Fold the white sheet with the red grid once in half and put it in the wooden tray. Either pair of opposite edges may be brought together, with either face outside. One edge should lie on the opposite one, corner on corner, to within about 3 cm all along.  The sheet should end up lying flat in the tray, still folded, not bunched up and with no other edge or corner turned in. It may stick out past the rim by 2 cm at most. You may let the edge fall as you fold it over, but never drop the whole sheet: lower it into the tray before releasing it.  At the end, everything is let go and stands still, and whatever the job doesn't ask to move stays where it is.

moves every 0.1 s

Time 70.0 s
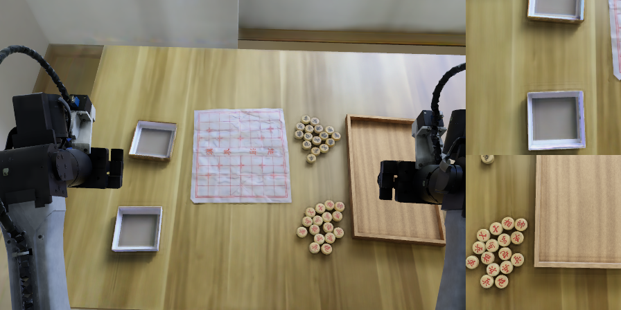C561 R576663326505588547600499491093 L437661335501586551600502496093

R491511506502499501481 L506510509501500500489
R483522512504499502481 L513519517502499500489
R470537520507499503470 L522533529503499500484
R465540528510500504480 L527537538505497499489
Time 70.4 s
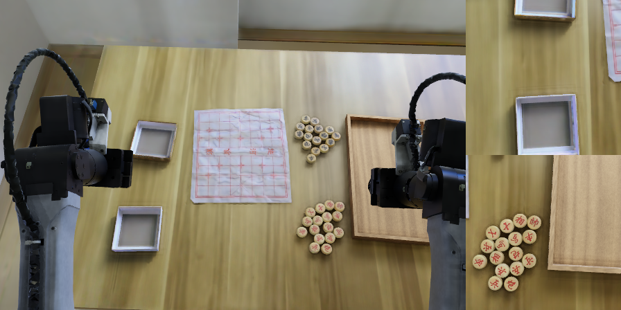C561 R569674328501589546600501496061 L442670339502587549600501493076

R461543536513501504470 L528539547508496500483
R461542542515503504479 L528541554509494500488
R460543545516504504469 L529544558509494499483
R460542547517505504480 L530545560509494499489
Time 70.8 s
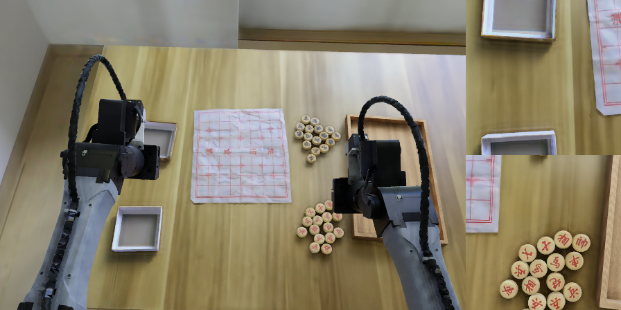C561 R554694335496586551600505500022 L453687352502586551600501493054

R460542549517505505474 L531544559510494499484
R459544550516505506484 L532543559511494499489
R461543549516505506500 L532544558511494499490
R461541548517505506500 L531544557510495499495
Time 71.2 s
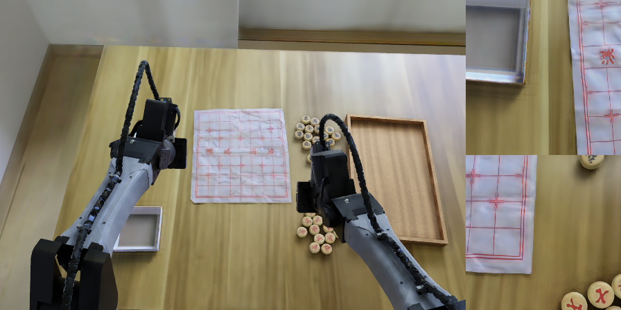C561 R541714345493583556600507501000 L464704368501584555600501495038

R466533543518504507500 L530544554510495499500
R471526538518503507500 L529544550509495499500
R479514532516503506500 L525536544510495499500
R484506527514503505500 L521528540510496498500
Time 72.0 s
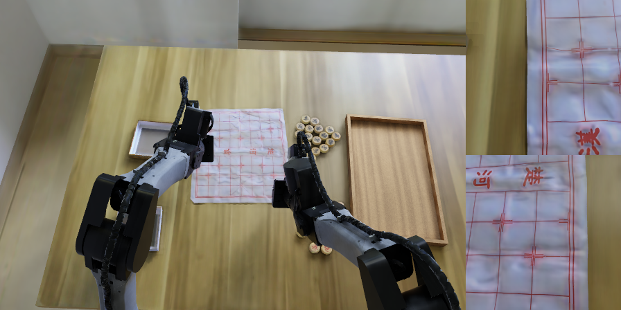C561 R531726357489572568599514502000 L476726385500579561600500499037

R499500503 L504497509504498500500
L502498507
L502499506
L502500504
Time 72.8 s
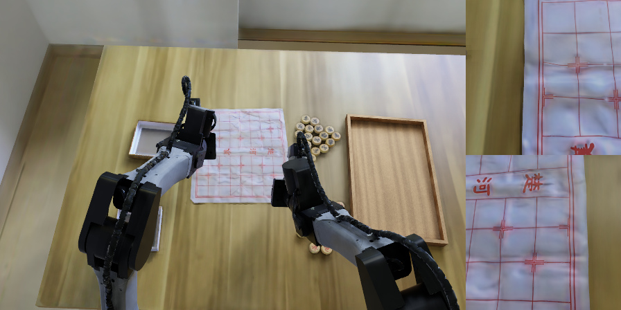C561 R531726358490571570599514500000 L476726387499577563600500501037

hold
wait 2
R500506499 L499513498
R500511498 L499523497
R500513498 L498527496
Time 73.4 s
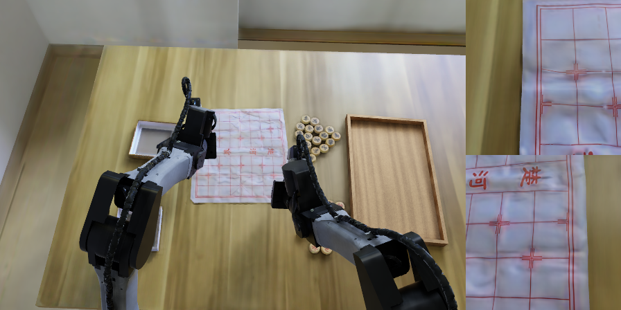C561 R531728357490572569599513500000 L477728388500576565600500501037

R499512499 L497532493
R499508502 L498527494
R499506503 L498522495
R499505503 L498519495
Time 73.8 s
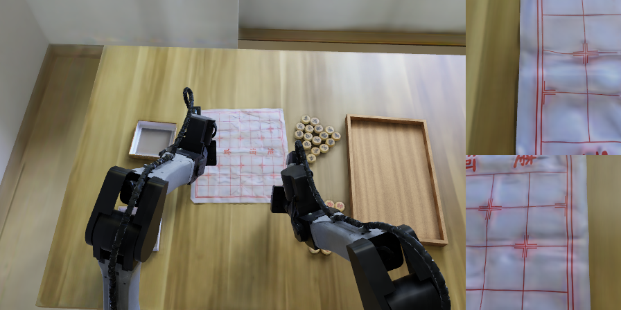C561 R531733356490572568599513500000 L476734387499577564600500501037

R499502503 L498515495
R499502502 L498514495
R500504502 L498514494
R500506501 L497515493
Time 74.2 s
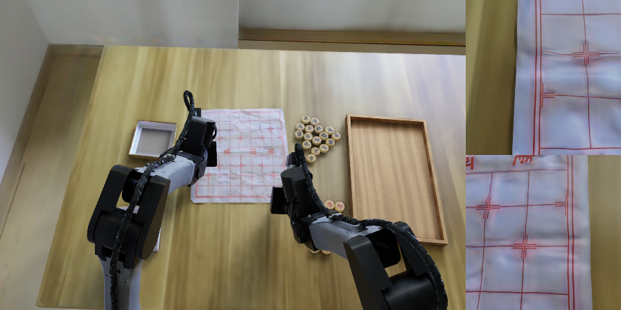C561 R531734356490572569599514501000 L477736388500576565600499501037

R500508500 L497517492497500501500
R500506501 L497517492497500501500
R500502502 L497514492497500501500
R499499503 L497512492
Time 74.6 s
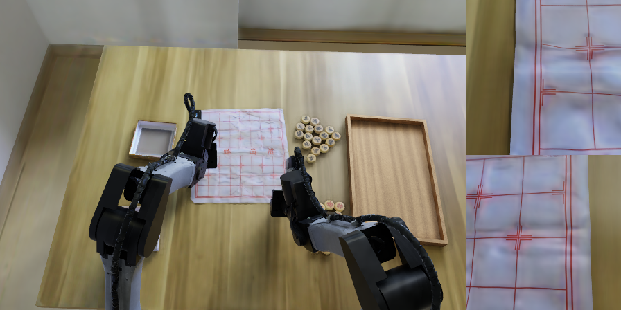C561 R531737356490572569599513500000 L477738388500576565600500501037

R499497502 L497510492
R500498502 L497509492
L497510492
L497510492
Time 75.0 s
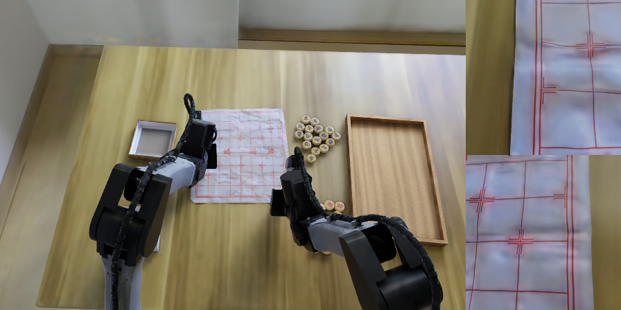C561 R531736356490572569599514501000 L476739387500576565600500501037

L497508493
L498506496
L498505495
L498505495
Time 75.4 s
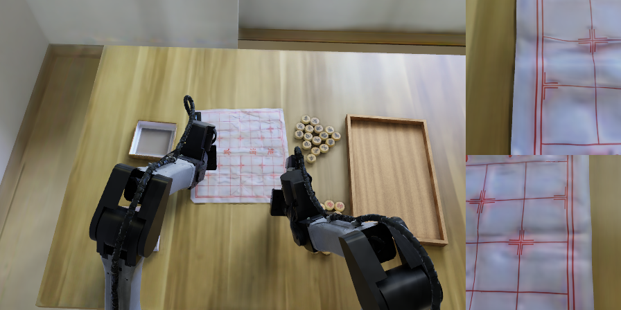C561 R531736356490571569599514501000 L476739387500576565600500501037

L498505495
L498505495
L498505495
L498505495
L498505495
L499505496
L499504496
L499504496
L499504496
L499504497
L499504497
L499504497
L499504497
L499504497
L499504497
L499503497
L499500497
L499497497
L500497497
L500497497
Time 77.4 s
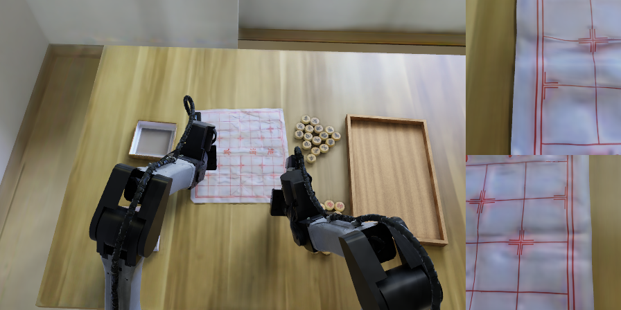C561 R531736356490571569599514501000 L476739387500576565600499501037

L499497497
L499498497
L499497497
L500498498
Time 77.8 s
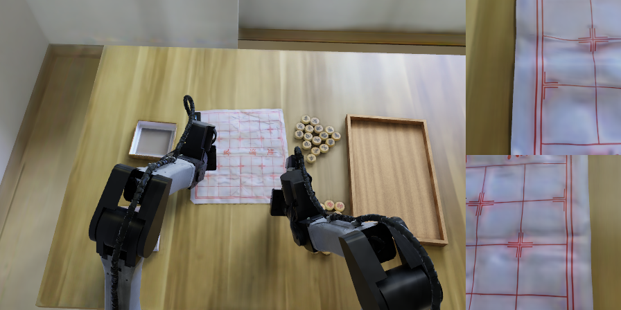C561 R531736356490571569599514501000 L476739386499577564600500501037

L500498499
L500498501
L500498501
L501498502
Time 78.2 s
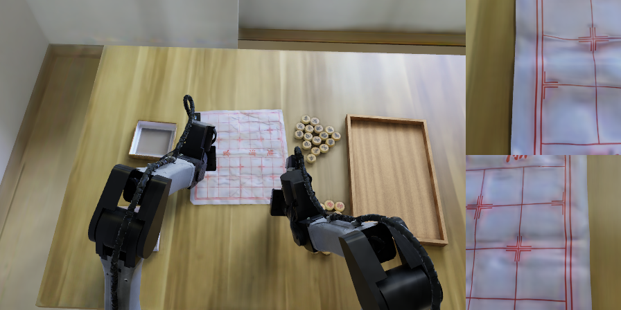C561 R531736356490571569599514501000 L476739386499578563600500501037

L501498502
L501498502
L501498502
L501498502
L501498502
L500498502501500500463
L501498502501500500463
L501499502501500499485
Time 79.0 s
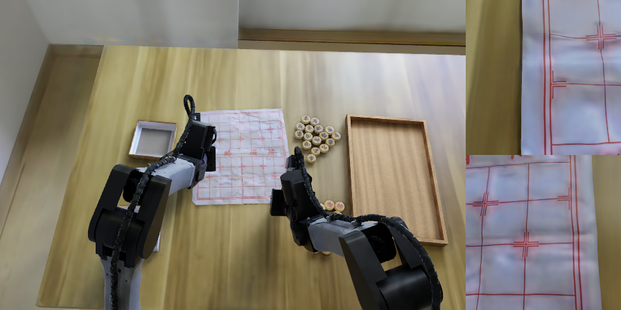C561 R531736356490571569599514501000 L476739386498578563600501502008

L503498503502501499493
L502498503502501499493
L503498503502501499493
L502498503
L502498503
L501498503
L501498503
L501499502
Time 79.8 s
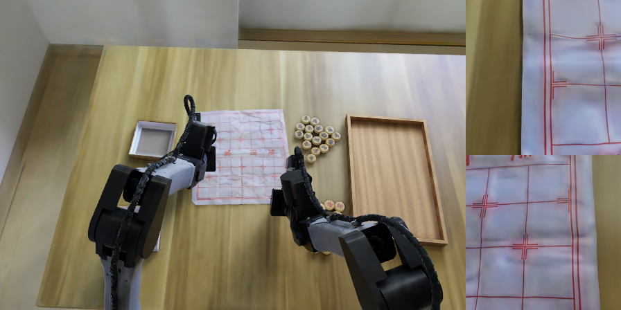C561 R531736356490571569599514501000 L476739386498578563600502501008

L502499502
L501499502
L501499502
L501499502
L502499501
L501499501
hold
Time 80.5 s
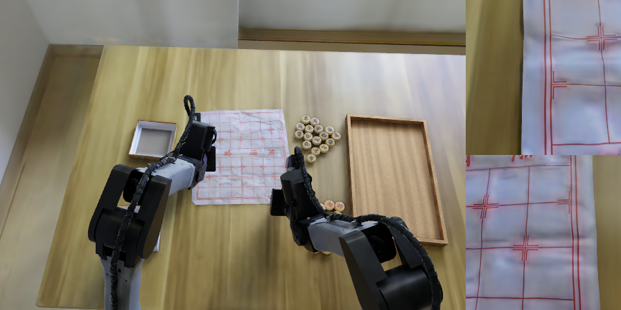C561 R531736356490571569599514501000 L476739386498577563600501501008

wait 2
R500501500 L501491501
R500502500 L502483501
R500502500 L504473501
R500503500 L506463502
R500504499 L510454503
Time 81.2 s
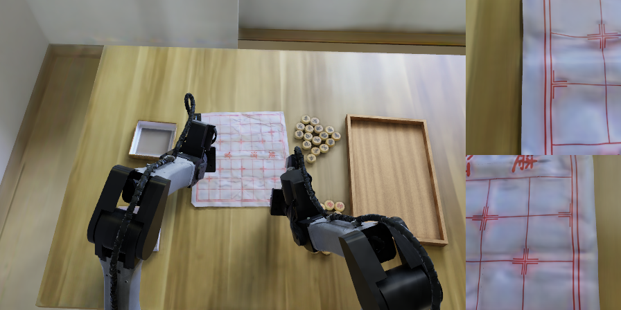C561 R531736357490571570599514501000 L476739384498580559600502500008

R500504499 L514445507504499499493
R500504499 L513447511507498498493
R500505498 L512447512508498498493
R501505498 L510452510508497498493
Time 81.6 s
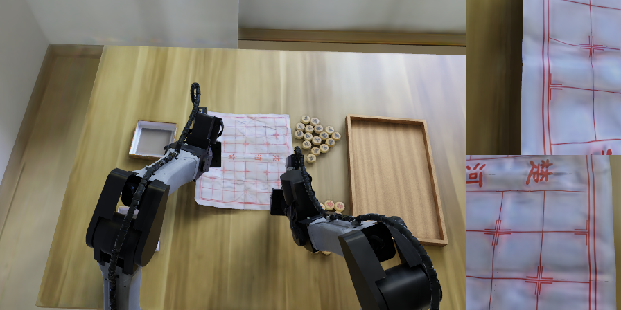C561 R531736357489571570599514501000 L480732383500582558600502498008

R501505498 L510454511508497499493
R501505498 L509455512509497499493
R501504498 L507455513509497499493
R501504498 L505456513509496499493
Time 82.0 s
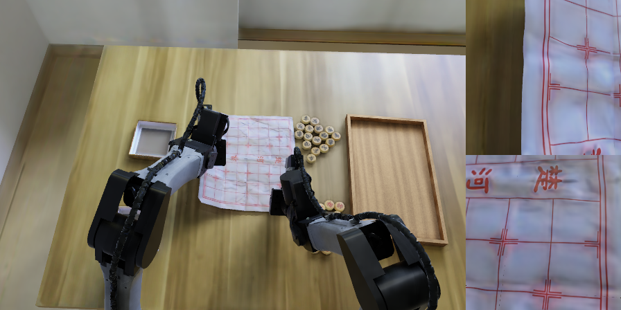C561 R531737357489571570599514501000 L483730383500583556600501498008

R501503497 L505455513510496499493
R501503497 L507455513510496499493
R501503497 L507456513510497499493
R501503498 L507455514511497499493
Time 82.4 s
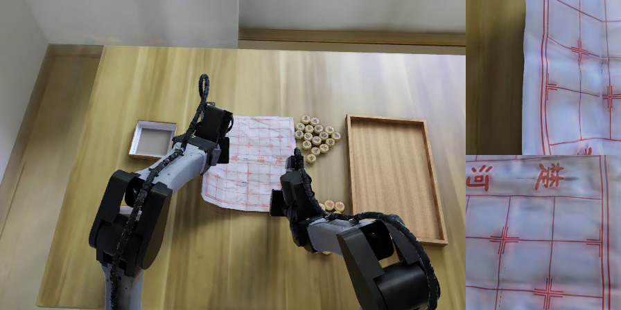C561 R531737356490571570599514501000 L485727383500583556600501498008

R500502499 L504458514511496499493
L502460513510496499493
L501461514510496499493
L500461514511496499493
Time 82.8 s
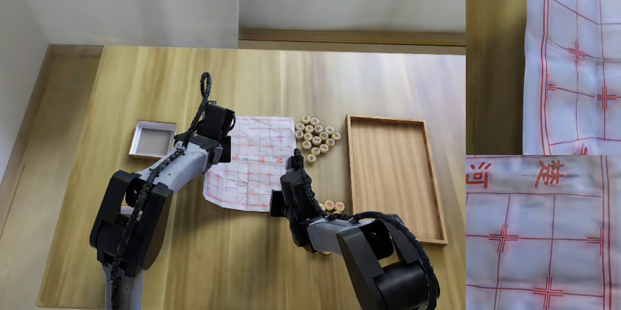C561 R531738356490571569599514501000 L486726383500583555600501498008

L500462514511497499493
L500463513511497499493
L501466513510497499493
L501475510508498499493
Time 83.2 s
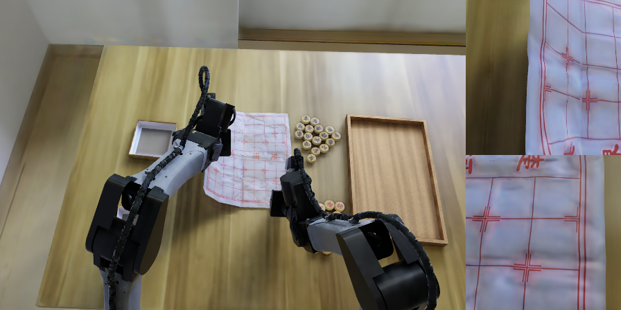C561 R531738356490571569599514501000 L486718386499579562600501500008

L501489506504499499493
hold
L500505500
L500505500
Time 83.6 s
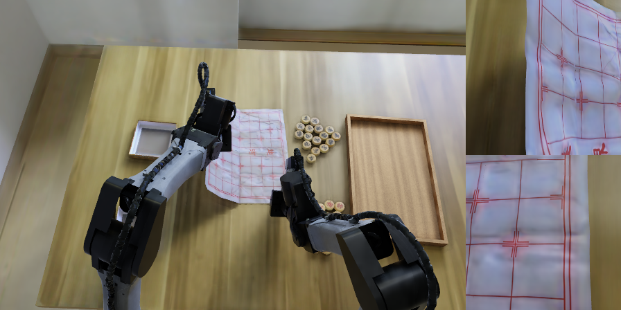C561 R531738356490571569599514501000 L486716387499577564600500501008

L500505499
L500505499
L500505499
L500505499
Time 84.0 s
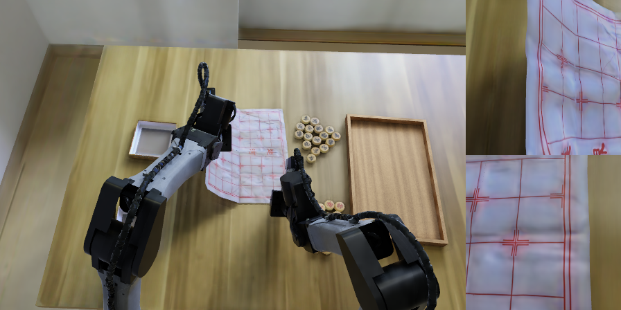C561 R531738356490571569599514501000 L486716387499577564600500501008

L500505499
L500505499
L500505499
L500505499
L500505499
L500505499
R499504500 L499504499
R498508500 L499504499
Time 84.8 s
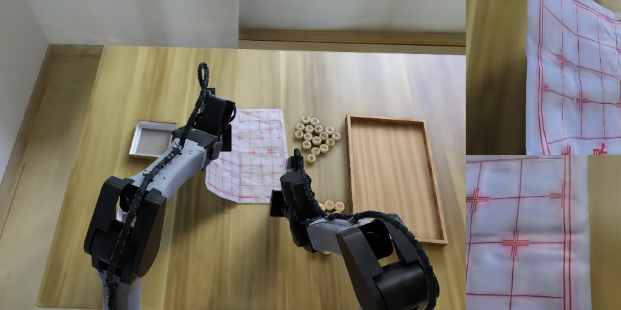C561 R531738356490571569599514501000 L486716387499577564600500501008

R498511499 L503502499
R498511497 L507500499
R499510496 L518496499
R500512494 L528492500
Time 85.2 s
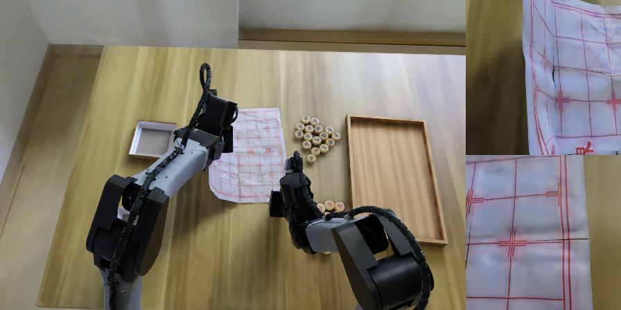C561 R530739358489569572599515501000 L488717386500578563600500500008

R500512493497500499500 L543486501
R500512492496500498500 L548484501
R501512491495500498500 L550490500500497502493
R501512490495500498500 L549497499500496502493
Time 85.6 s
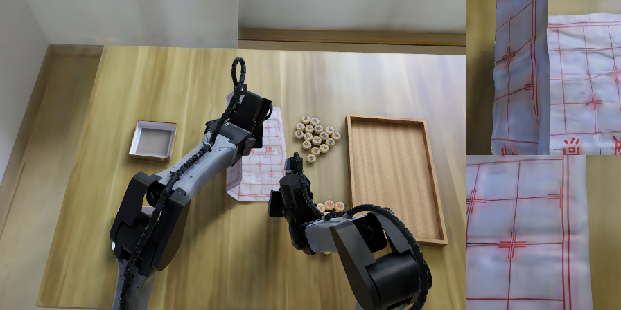C561 R530739358489568573599515501000 L507714388504577564600498497008

R501512490495500498500 L545509498499495503493
R501512490495500498500 L541516497499495503493
R501512490495500498500 L532518498499495503493
R501512490494500499500 L524517499500495503493
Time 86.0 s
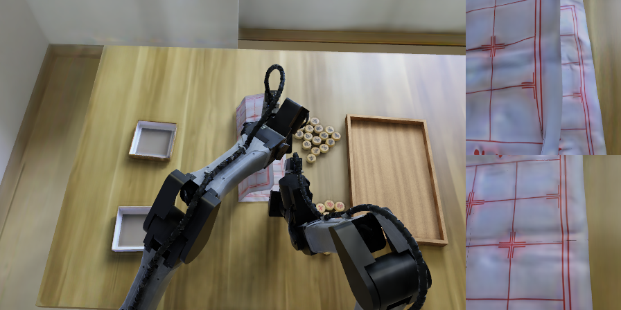C561 R530739358490567573599514501000 L523720387503578563600499497008

R502504489494500499500 L516513501500496503493
R504496487494499499500 L511509502501496502493
R512489469495499499500 L511511502501497502493
R521483452496499499500 L512513501502497502493
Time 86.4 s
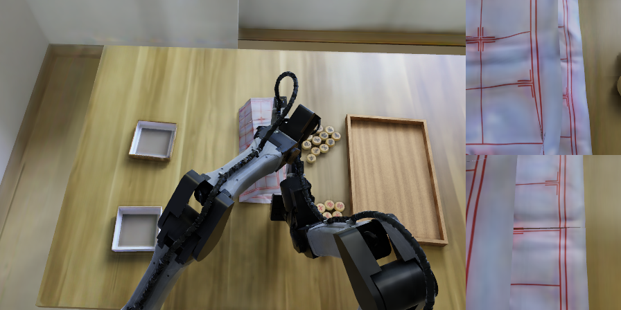C561 R532740352490571569599513500000 L529726387501579562600499499008

R528476451 L514518502502497502493
R529466464 L513522502502498502493
R523466485505500501500 L511520503503498501493
R516469495507499501500 L509518504503498501493
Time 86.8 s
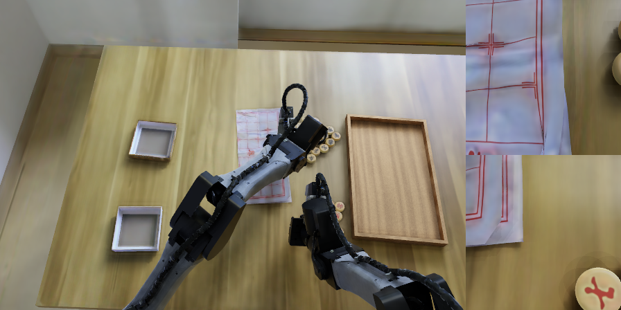C561 R541735336492575566599513498000 L533736386500580561600501499008

R506478503506497501500 L506507505504498500493
R502483506506497501500 L504499505504498500493
R499481511508498501500 L502494504503498500493
R498479514510498501500 L501493504503498501493
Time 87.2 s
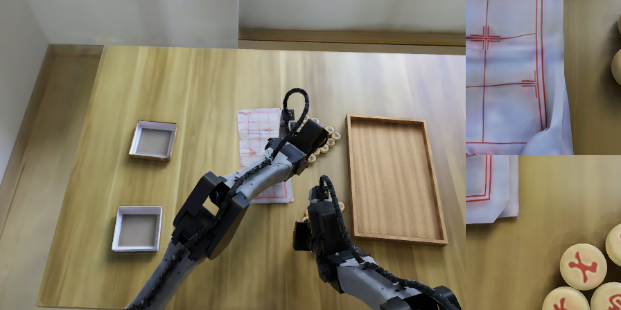C561 R543736333492577563599512498000 L534738386500579561600500500008

R498477516510498502500 L501493503503498501493
R498476517511499502500 L500494503503498501493
R498477516510499502500 L500496501
R497481514508499501500 L499498501
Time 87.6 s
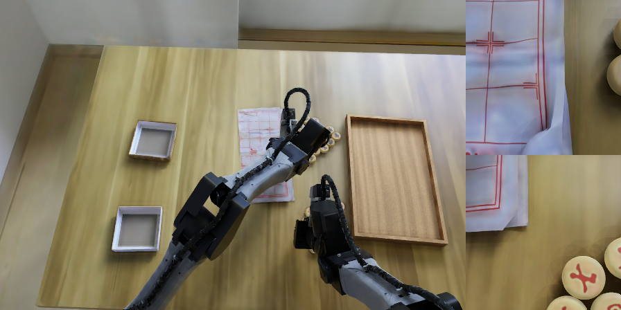C561 R543733335490574567599513500000 L534737387499578563600500501008

R498487511506500501500 L499498501
R498492508504500501500
R499494506
R500497503
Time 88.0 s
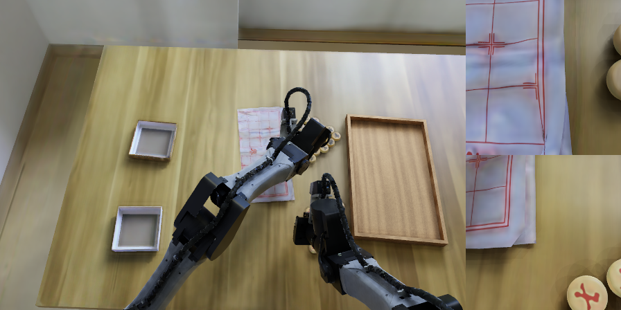C561 R542730337490571570599514501000 L534736387499577564600500501008

R500499502
hold
hold
hold
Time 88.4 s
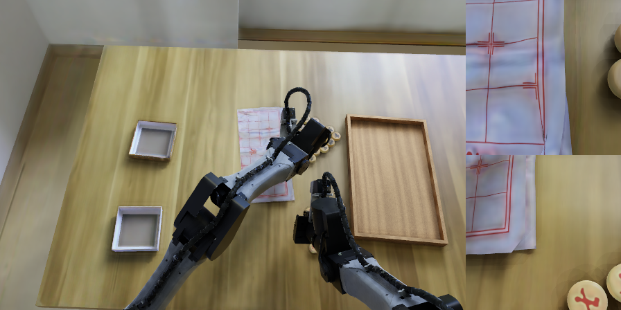C561 R542730338490571570599514501000 L534736387499577564600501501008

hold
hold
hold
hold
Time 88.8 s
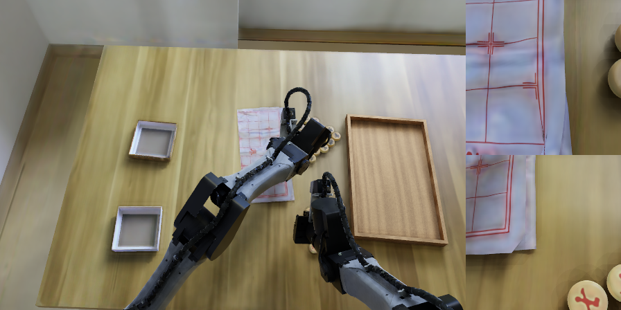C561 R542730338489571570599514501000 L534736387499577564600501501008

hold
hold
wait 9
L500500500499500500514
L500499500499500500513
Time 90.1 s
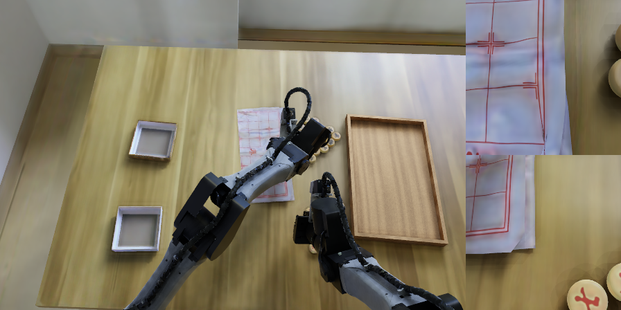C561 R542730338490571570599514501000 L534736387498577563600501501015

L501492500500500500518
L501487499500501500508
L498470498500500500505
L496454497
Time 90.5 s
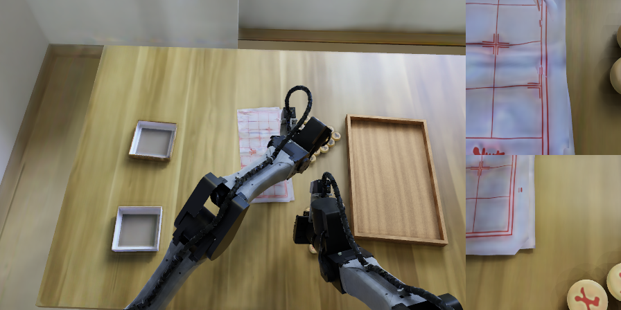C561 R542730338490571570599514501000 L533735387497578562600503501027

L482435491501500499511
L469421484502500498511
R498500511497500498514 L451418473503501497518
R495500524494500497510 L439423470504501496513
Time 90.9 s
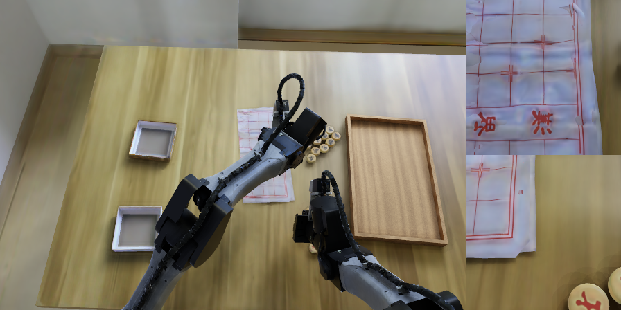C561 R542730340490572569599513501007 L523719379496579561600504501047

R492499540492499495517 L431438468503501497519
R491501547491499494509 L433449469503501497513
R491504552489499494516 L436455468503502497520
R491507555488499493511 L437456466503503497514
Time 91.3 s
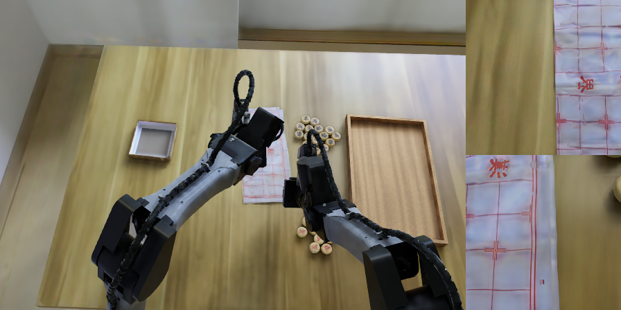C561 R537728360491576565599511501027 L500705368495579561600503503072

R493509554487499492512 L438454466504503497520
R494510550486499492507 L438455465504503497513
R497511539485499491500 L444462466502503498512
R499512530484500490500 L449470467500504499506
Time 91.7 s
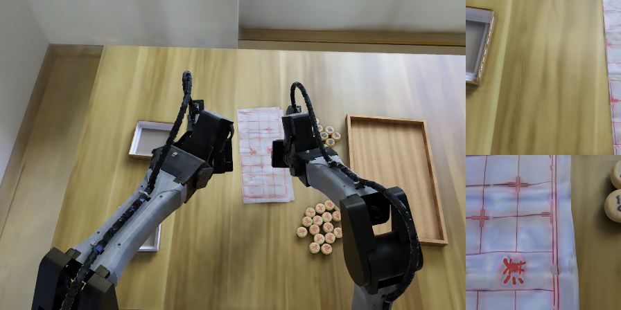C561 R533726382493580560600508501036 L480691359497577564600500505091

R502514516485500491500 L462479473499505500500
R503515507486500492500 L470487476498505501500
R505517494488499493500 L484494483499505501500
R506515490490500494500 L493498488499504500500
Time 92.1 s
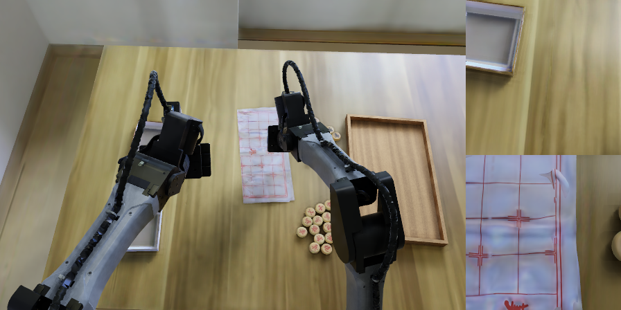C561 R532727388496585553600504501036 L471687354497577563600501503092

R506513487493500495500 L498499491500503500500
R505510491495500496500 L499497493
R504509493496500496500 L498497494
R504509493496500496500 L498497494
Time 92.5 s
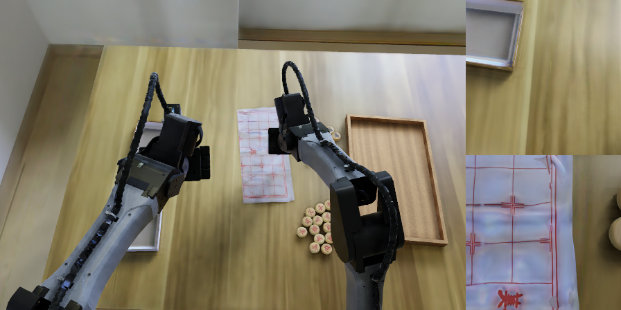C561 R532728387497586551600503501036 L470688353498578563600501502092

R503508494497500497500 L499496496
R502506496498500498500 L500495498
R501503498 L500497500
R501502498
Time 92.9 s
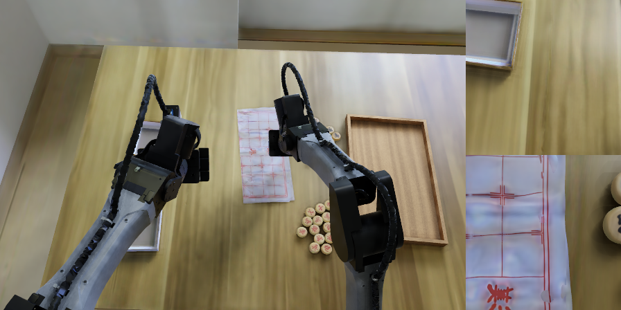C561 R533730386499587549600500501036 L470687352499577563600501501092

R500502499
R500502499
R500502499
hold
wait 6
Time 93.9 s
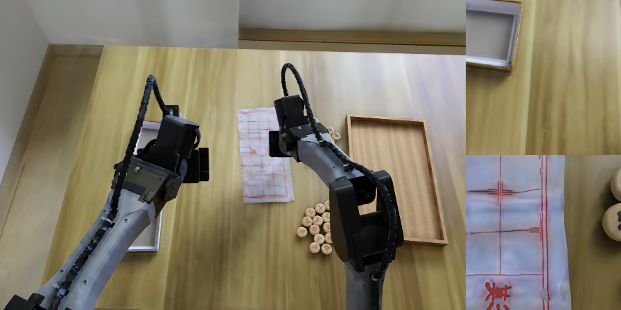C561 R534730386500587549600500501036 L470687352499577564600501501092

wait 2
R501509501
R502516501
R502518502
R501516503500499500500
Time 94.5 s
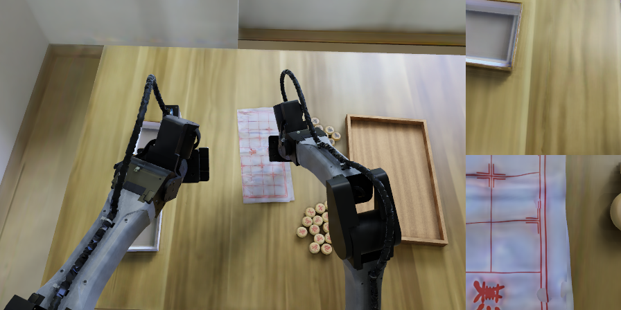C561 R534736385500588547600499501036 L470687352499577564600501501092

R501511505
R501507505
R501506504
R500506504
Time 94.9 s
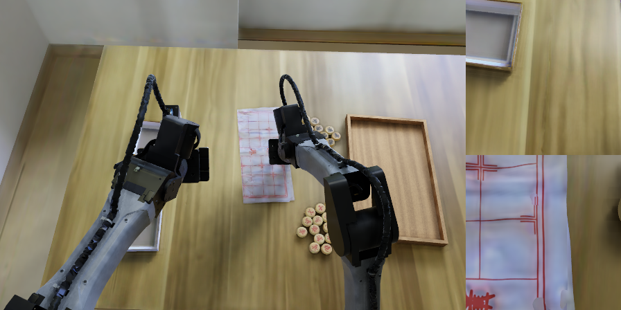C561 R534739385500588547600499501036 L470687352499577564600501501092

R500506504
R499507504
R500509502
R500508500
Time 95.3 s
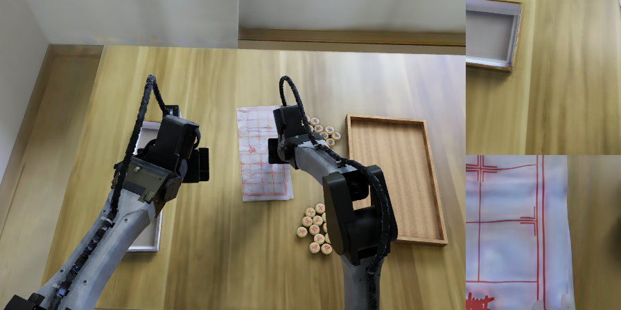C561 R534739387500587550600500501036 L470687352499577564600501501092

R501508498
R501508497
R501508496
R501508496
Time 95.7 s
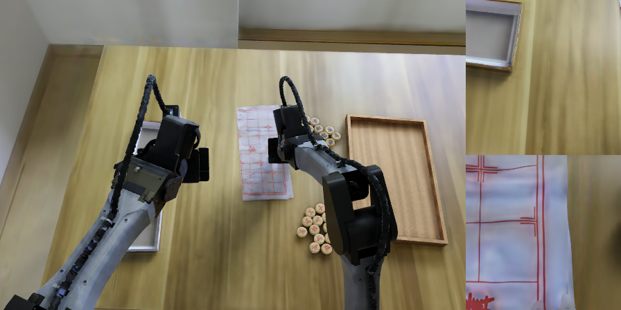C561 R534740387499586550600500501036 L470687352499577564600501501092

R501508496
R501508496
R502508496
R501507495
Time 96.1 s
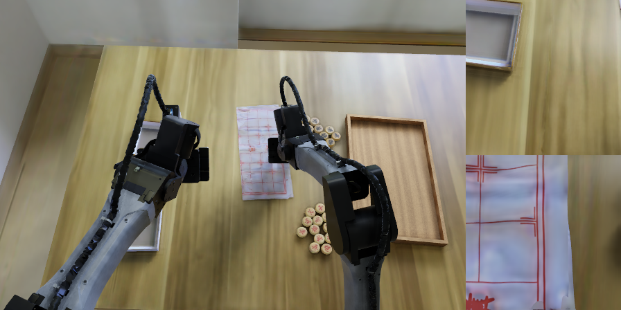C561 R534740387499586551600501501036 L470687352499577564600501501092

R501507495
R501507495
R502507495
R501507495
R501506495498499499465
R501507495498499499465
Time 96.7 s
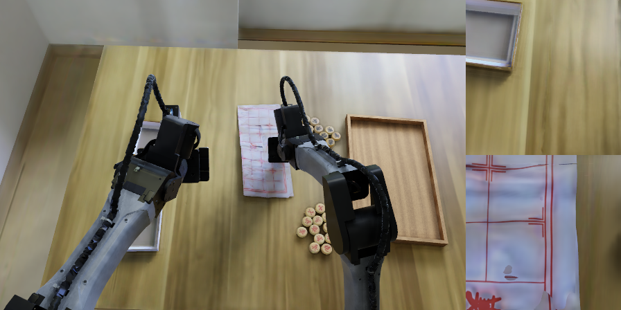C561 R534740388498586552600501502012 L470687352499577564600501501092

R502507494497500499484
R501506493496500499493
R501506493496500499493
R501505493497500499493
